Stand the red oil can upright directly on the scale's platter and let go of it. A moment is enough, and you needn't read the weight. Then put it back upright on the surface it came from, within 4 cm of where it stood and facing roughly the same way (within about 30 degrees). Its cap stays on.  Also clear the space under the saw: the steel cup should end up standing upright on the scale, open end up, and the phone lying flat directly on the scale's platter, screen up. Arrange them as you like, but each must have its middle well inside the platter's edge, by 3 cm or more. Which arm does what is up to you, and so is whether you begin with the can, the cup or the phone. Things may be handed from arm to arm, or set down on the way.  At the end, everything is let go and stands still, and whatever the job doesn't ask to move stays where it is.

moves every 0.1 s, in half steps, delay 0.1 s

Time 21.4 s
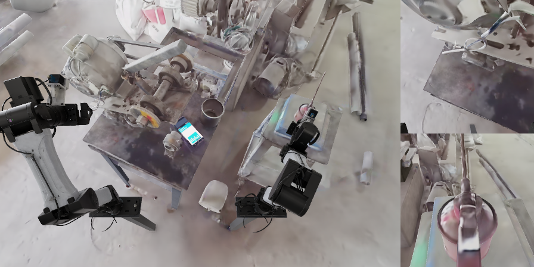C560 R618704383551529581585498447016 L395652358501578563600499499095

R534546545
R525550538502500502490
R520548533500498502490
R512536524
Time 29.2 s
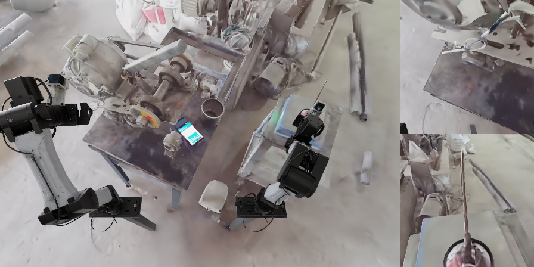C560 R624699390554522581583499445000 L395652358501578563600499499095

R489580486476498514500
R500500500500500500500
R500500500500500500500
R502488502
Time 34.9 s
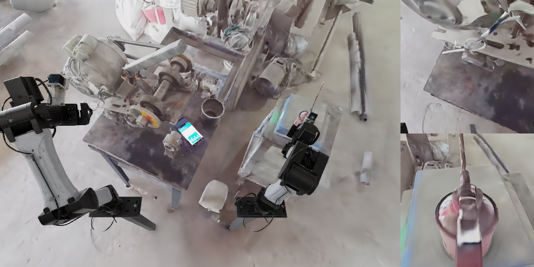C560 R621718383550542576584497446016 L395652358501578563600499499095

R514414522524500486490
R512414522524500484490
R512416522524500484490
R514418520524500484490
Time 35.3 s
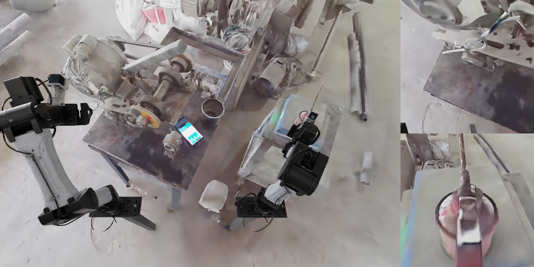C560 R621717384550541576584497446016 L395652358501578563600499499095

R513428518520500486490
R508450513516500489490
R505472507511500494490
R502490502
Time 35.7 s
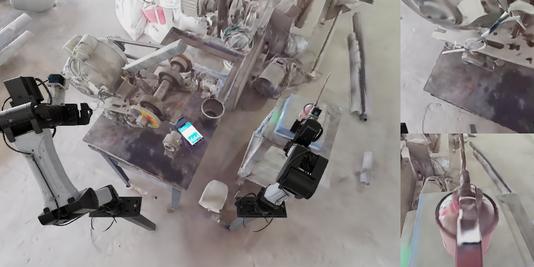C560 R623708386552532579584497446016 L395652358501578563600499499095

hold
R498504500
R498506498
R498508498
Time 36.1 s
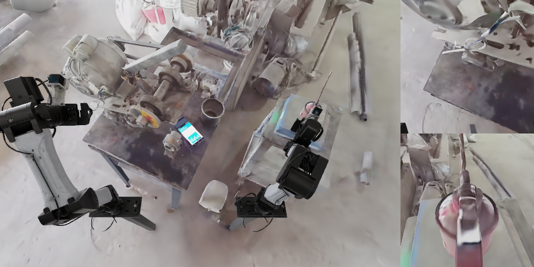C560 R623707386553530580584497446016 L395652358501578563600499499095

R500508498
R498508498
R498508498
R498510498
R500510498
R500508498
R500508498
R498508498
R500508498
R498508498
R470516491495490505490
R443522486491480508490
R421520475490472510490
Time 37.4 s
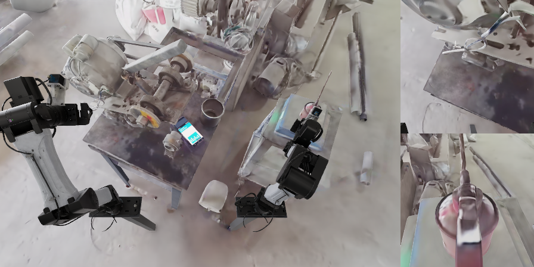C560 R622709385552531580584498446016 L395652358501578563600499499095

R404506474491468508490
R398500473493464507490
R420502482493472505490
R421512477491472506490
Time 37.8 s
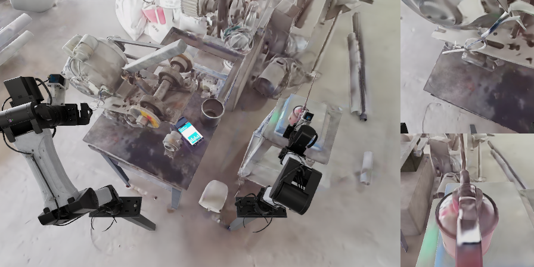C560 R608708381538534586591500459016 L395652358501578563600499499095

R418518472487472506490
R415518468487474506490
R409514467489470506490
R407512468489470506490
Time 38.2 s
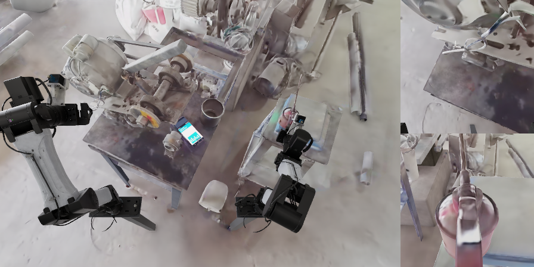C560 R599708377529535589595501468016 L395652358501578563600499499095

R426518472489476504490
R424522471487474504490
R419524468485472505490
R432524471487476504490
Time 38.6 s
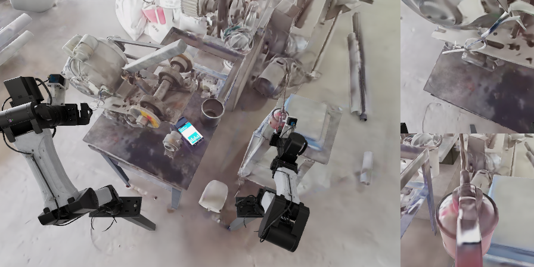C560 R588706374519535592598501480016 L395652358501578563600499499095

R425520469487472506490
R421522467487470506490
R432524469487474504490
R421524467487468504490
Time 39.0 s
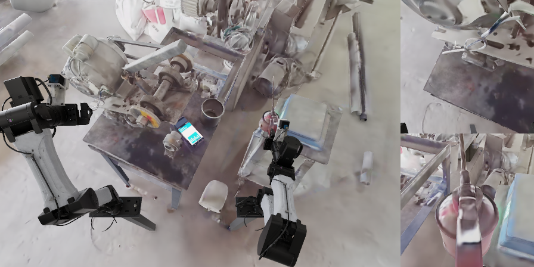C560 R578705370507536593600502492016 L395652358501578563600499499095

R418524464487466504490
R425524465487468504490
R418522462488464502490
R414520460488460502490
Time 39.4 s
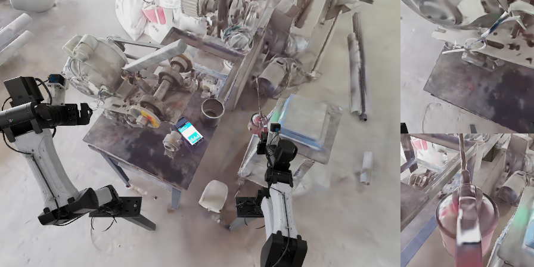C560 R566705366492536593600503508016 L395652358501578563600499499095

R420520463490464502490
R416518460492458501490
R413518458492456501490
R431518464492464499490
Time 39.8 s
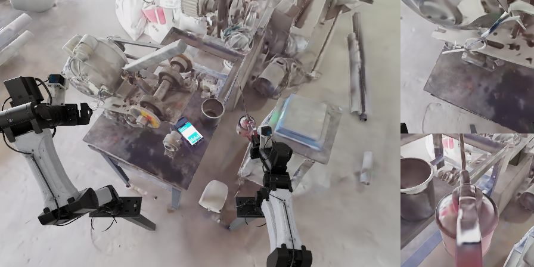C560 R554704362474535590596503526016 L395652358501578563600499499095

R426516460492460499490
R422516459494456499490
R412518451493450497490
R405518444493446497490
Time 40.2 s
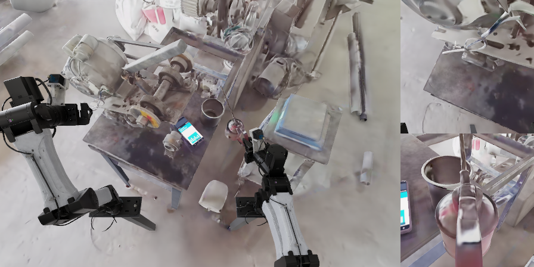C560 R542703357457533584589502545016 L395652358501578563600499499095

R433520455491462497490
R438522450491464497490
R438522446491462495490
R449520452491468495490
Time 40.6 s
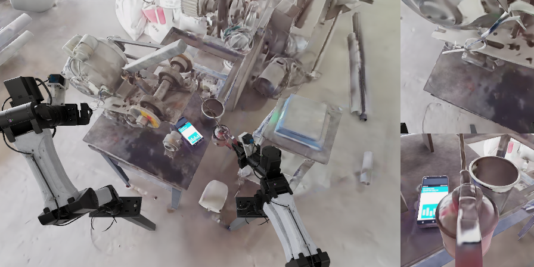C560 R533704352443533575580502560016 L395652358501578563600499499095

R446520445491466495490
R444518439493466495490
R454516447493472495490
R453514441495470495490
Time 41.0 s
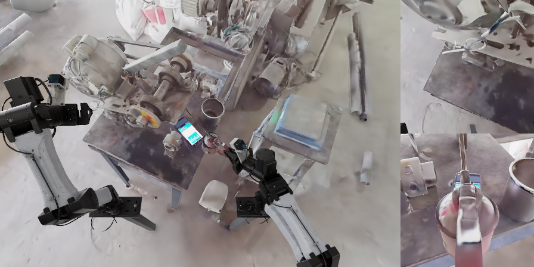C560 R521704343428533561565500576016 L395652358501578563600499499095

R455510443497472494490
R463510450497478494490
R454502447498476498490
R451496452500480500490
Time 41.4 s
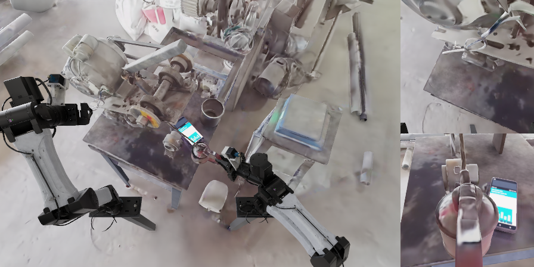C560 R514703335419533550552499585016 L395652358501578563600499499095

R454492459500484502490
R445486463501484504490
R440480470501488508490
R455480486501496508490
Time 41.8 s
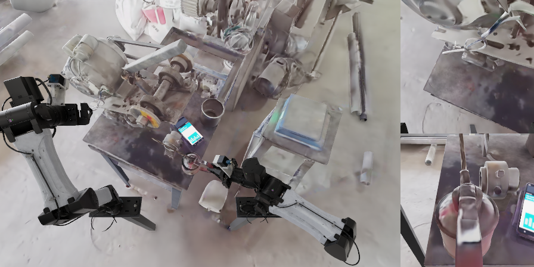C560 R504704326414534538540499592016 L395652358501578563600499499095

R452474484502496510490
R449470487502496512490
R440468492502498512490
R431464490502496512490
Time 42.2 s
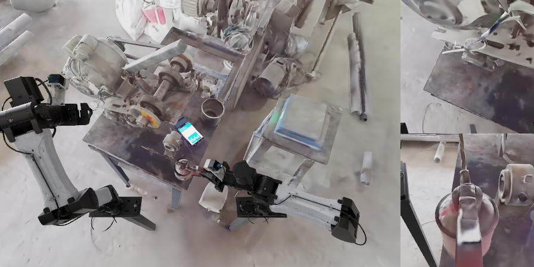C560 R496706322412535531533500594016 L395652358501578563600499499095

R427458499502502512490
R420442506505506515490
R407428516506510521490
R398424522506512523490
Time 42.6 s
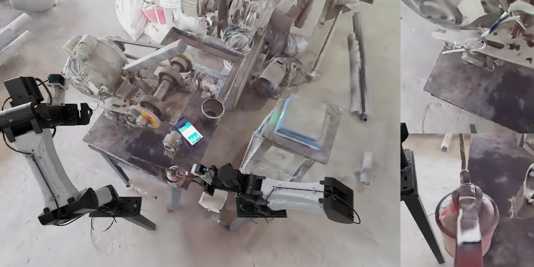C560 R486710320413541529531500595016 L395652358501578563600499499095

R417432523504512522490
R418442521503512518490
R416450517502512514490
R405458515502510510490
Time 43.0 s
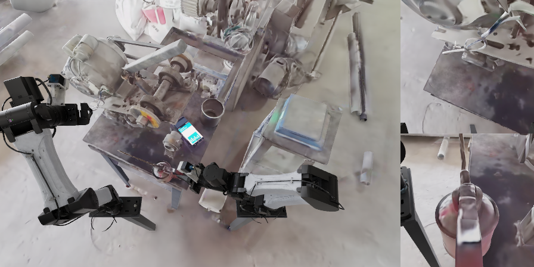C560 R473707322413538532535500594016 L395652358501578563600499499095

R401462515501510508490
R402464519502510510490
R402466521501512508490
R405468525502512510490
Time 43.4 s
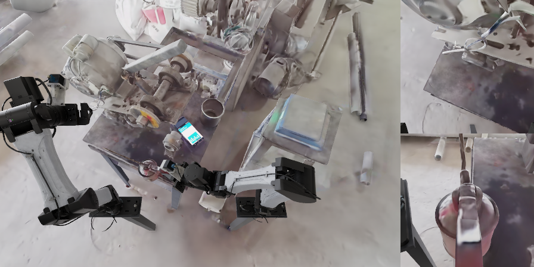C560 R458707324415539534537499593016 L395652358501578563600499499095

R405468527502512510490
R406470529502510510490
R435472522502508510490
R435472526504508509490
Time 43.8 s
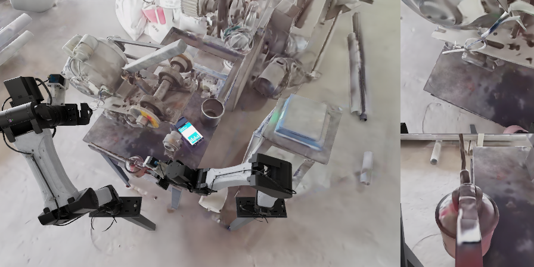C560 R444706327415538537540500592016 L395652358501578563600499499095

R433474532504510509490
R414474542504512509490
R411476548504512511490
R416478553506512511490
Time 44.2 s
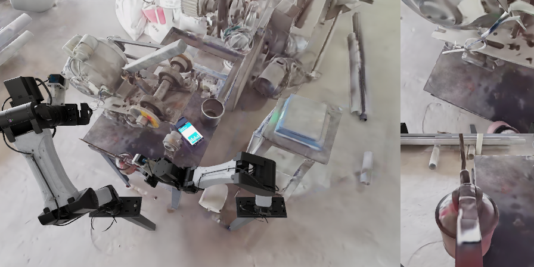C560 R433707330415536539541500591016 L395652358501578563600499499095

R428478553506514511490
R429480557506514509490
R425478556506512509490
R437476546506510509490
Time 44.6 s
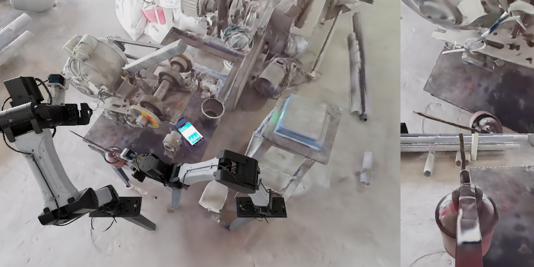C560 R421707338415532543545500589016 L395652358501578563600499499095

R439482547505510507490
R442490551505508505490
R444496561505506505490
R457504565504504501490
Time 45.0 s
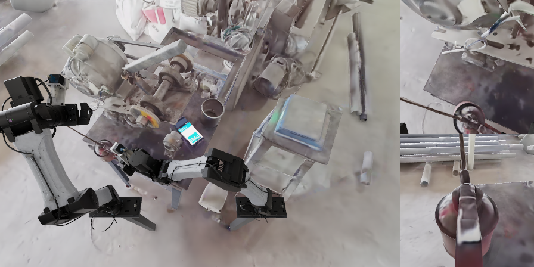C560 R411707345415526546548501588016 L395652358501578563600499499095

R476504549
R483502540
R483498531502500500490
R483494529
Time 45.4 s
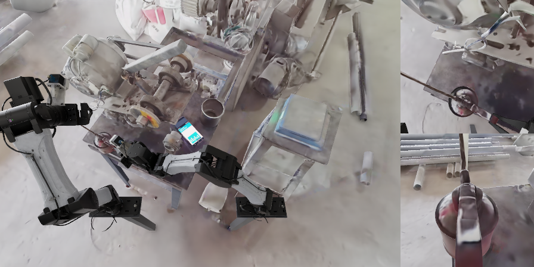C560 R409709354417526549551501586016 L395652358501578563600499499095

R484498523
R487502519
R486502515504498499490
R488496514
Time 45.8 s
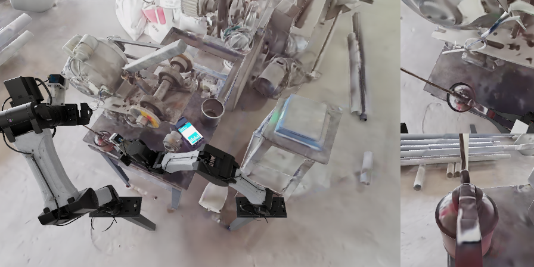C560 R408711355416526548550501587016 L395652358501578563600499499095

R490498514
R494504513
R494510513502502498490
R494510511
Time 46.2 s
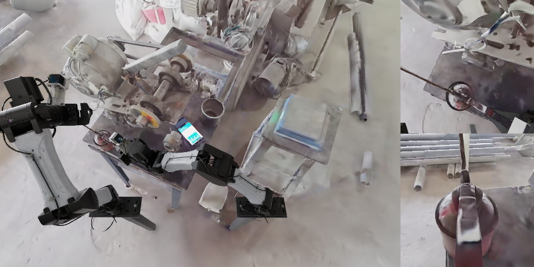C560 R407711356416525548550501587016 L395652358501578563600499499095

R496510511
R496510511
R496510511
R496510511
R496510511
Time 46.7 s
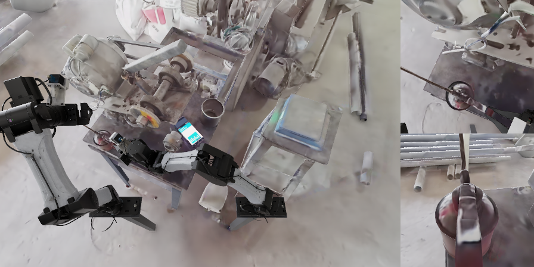C560 R407711356416525548550501587016 L395652358501578563600499499095

R497510509
R501510506
R503510504
R502510502
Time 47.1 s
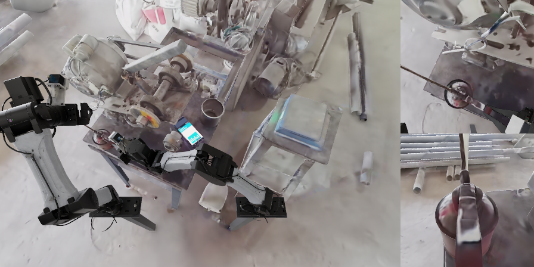C560 R406711357416524548550501587016 L395652358501578563600499499095

R504510501
R504510501
R504510501
R504510501
R504510501
R504510501
R504510501
R504510501
R504510501
R502510502
R502510500
R502508500
R502508502
R502508502
R502508502
R502508500
R502508500500500498529
R502508502500500498529
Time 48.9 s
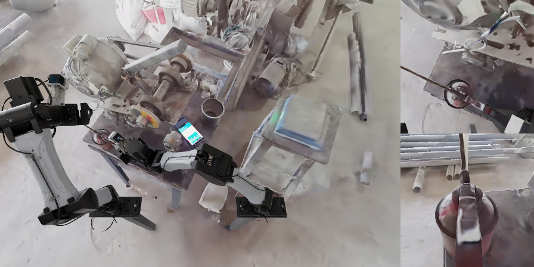C560 R406711357416525548550500587021 L395652358501578563600499499095

R502508500500500498523
R498504490
R495504485
R496502489
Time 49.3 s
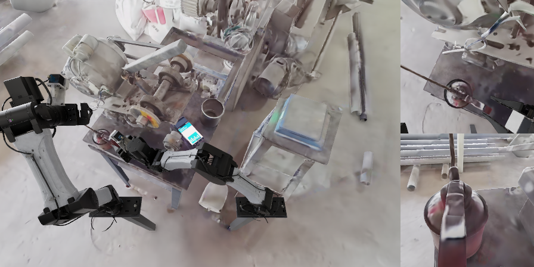C560 R408712359418526550552499585044 L395652358501578563600499499095

R496502491
R496502491
R497502492
R497502492
R499502492
R499502494
R499502496
R499502496
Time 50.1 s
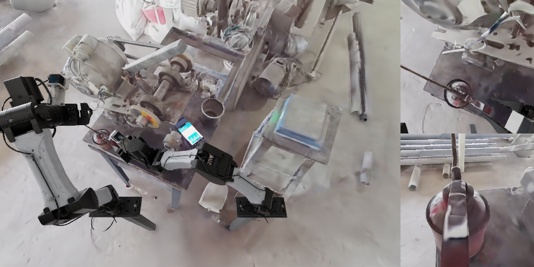C560 R407712359417526550551499586044 L395652358501578563600499499095

hold
hold
hold
hold
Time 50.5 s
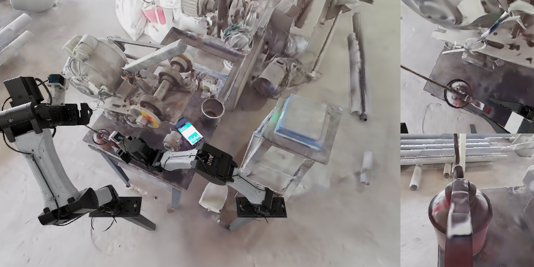C560 R407712359417526549551499586044 L395652358501578563600499499095

hold
hold
hold
R517492493500502502500
R534484486503504506500
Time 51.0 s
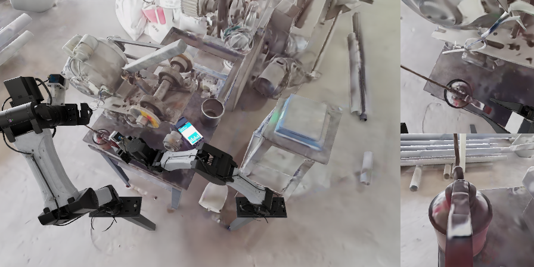C560 R408713358417526549551500586044 L395652358501578563600499499095

R556480470503504504500
R566450462503506506500
R568420460506508509500
R543412476507508515500
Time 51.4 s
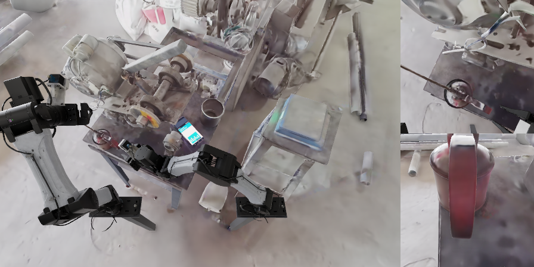C560 R417721352419533548551498586044 L395652358501578563600499499095

R540426475504510509500
R547452465502510502500
R562470450499512492500
R548468463499510494500
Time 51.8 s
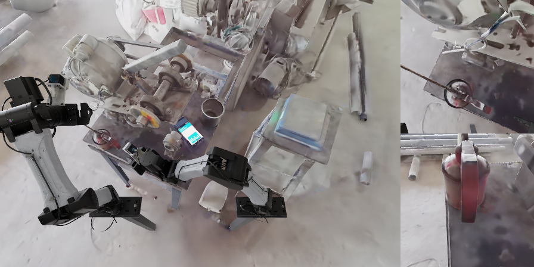C560 R425715344420532550552497585044 L395652358501578563600499499095

R549464465499508494500
R557468466499508494500
R571478455498508488500
R552476462499508492500
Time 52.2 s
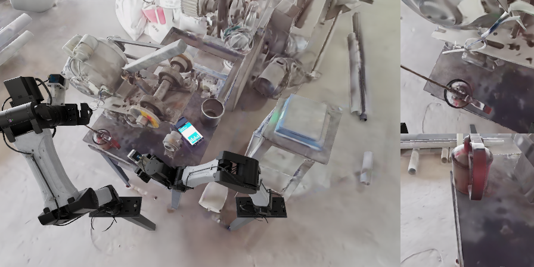C560 R433713335421536550553496585044 L395652358501578563600499499095

R555474466497506492500
R566480472496504491500
R585486467495502485500
R565482474496502489500
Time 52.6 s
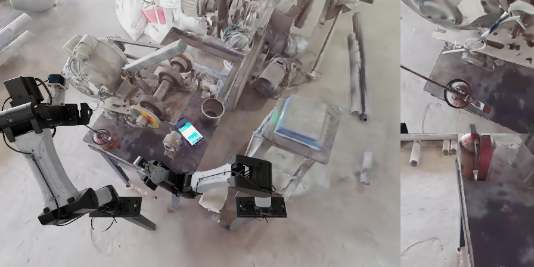C560 R442711328423540549552496586044 L395652358501578563600499499095

R566480480496502491500
R575488487494500489500
R595496485493498485500
R599488486493496485500
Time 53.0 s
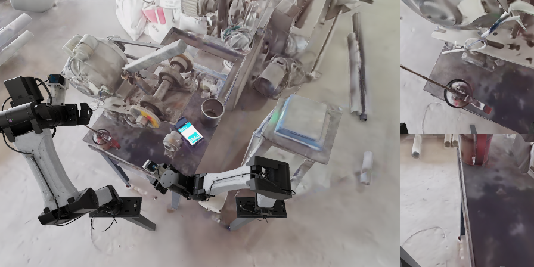C560 R453709324424545546550496586044 L395652358501578563600499499095

R596484491492494487500
R584492495492494487500
R587500499493496485500
R592504504493498481500
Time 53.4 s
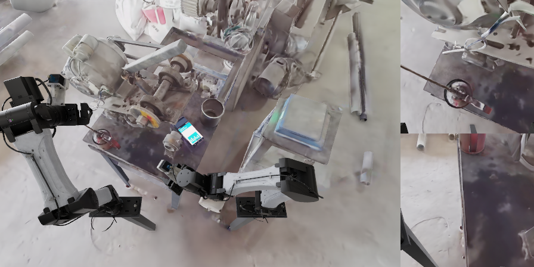C560 R465705322423548542547498588044 L395652358501578563600499499095

R574506503495498483500
R577502509495500485500
R581506510495500483500
R595508520493504481500
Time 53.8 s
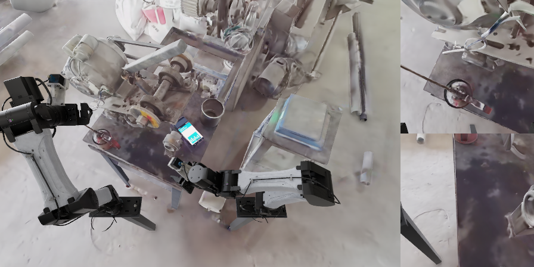C560 R476704323425552541548500588044 L395652358501578563600499499095

R598502523493506481500
R595504530493510481500
R595510534492512479500
R574516526493508481500
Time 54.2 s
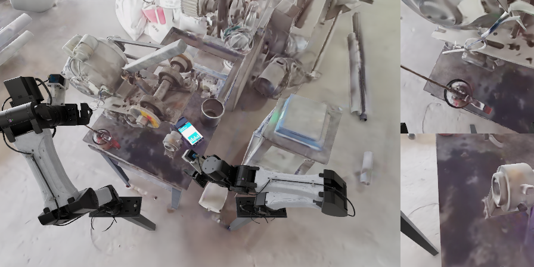C560 R489700329430556544554502584044 L395652358501578563600499499095

R567510533493512483500
R563504544493518485500
R567492555496522489500
R562476566499526494500
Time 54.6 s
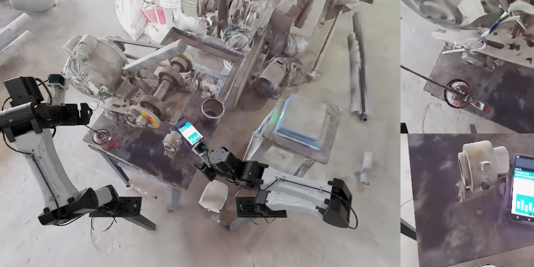C560 R498703336438562548562502579044 L395652358501578563600499499095

R553462568502526498500
R544460565502526500500
R540466568502524500500
R541474572500524500500
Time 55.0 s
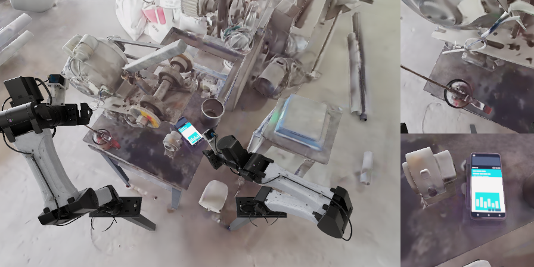C560 R507700349448562559576502565044 L395652358501578563600499499095

R542476578500524500500
R539474580501522504500
R535470581503520508500
R530470580506516509500
